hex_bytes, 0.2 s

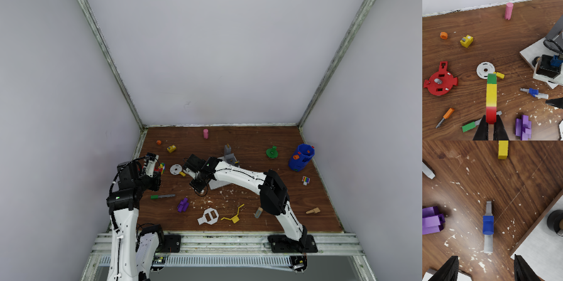R -76 813 384, -25 95 18, 60 1 80, 60. L -249 671 367, 20 67 72, 96 -1 -27, 8. Camera 910, -1 77 64, 100 2 0

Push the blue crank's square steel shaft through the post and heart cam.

804801817800800800653800800800800800800FFF
